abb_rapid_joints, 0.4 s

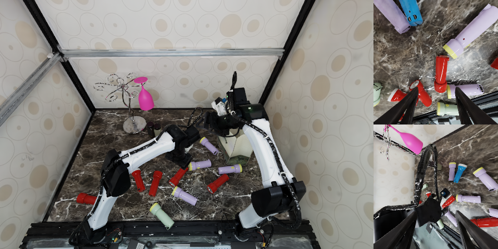R joints 10 90 103 -71 -35 22, 333 -146 313, 31 64 -70, 10 -75 -65, 72. L joints -53 126 117 -79 -2 -17, 274 -34 111, 5 0 -100, -57 -82 -3, 69. Camera -120 -59 878, 64 -2 -77, -1 -100 1
T_ROB_R: MoveAbsJ [10.3,90.3,103.0,-71.4,-34.8,21.6], vmax, fine, tool0;
T_ROB_R: g_MoveTo 72.3;
T_ROB_L: MoveAbsJ [-53.3,126.4,117.4,-78.6,-1.7,-17.3], vmax, fine, tool0;
T_ROB_L: g_MoveTo 68.7;

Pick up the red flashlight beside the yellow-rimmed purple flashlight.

T_ROB_R: MoveAbsJ [9.8,91.4,105.4,-73.5,-37.1,20.9], vmax, fine, tool0;
T_ROB_R: g_MoveTo 71.5;
T_ROB_L: MoveAbsJ [-54.0,129.7,122.1,-83.5,0.6,-16.1], vmax, fine, tool0;
T_ROB_L: g_MoveTo 68.5;
